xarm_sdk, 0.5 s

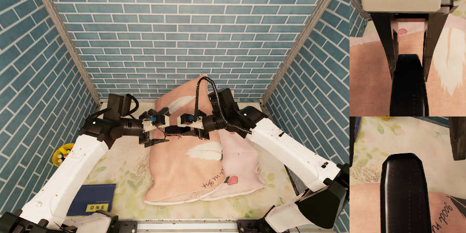R 298 17 297, 16 80 -58, 95 5 32, 33. L 281 88 322, 25 -85 -46, -93 -7 -37, 78. Camera -57 59 801, 64 -1 -77, -1 -100 1
right.set_servo_cartesian([298.0, 16.7, 296.7, 150.8, -48.3, 115.4])
right.set_gripper_position(290)
left.set_servo_cartesian([281.3, 88.3, 321.9, -141.6, -53.7, -118.5])
left.set_gripper_position(695)

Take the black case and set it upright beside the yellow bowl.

right.set_servo_cartesian([298.3, 17.0, 302.7, 149.3, -48.9, 116.7])
right.set_gripper_position(0)
left.set_servo_cartesian([287.8, 71.5, 312.3, -142.2, -54.5, -117.7])
left.set_gripper_position(692)
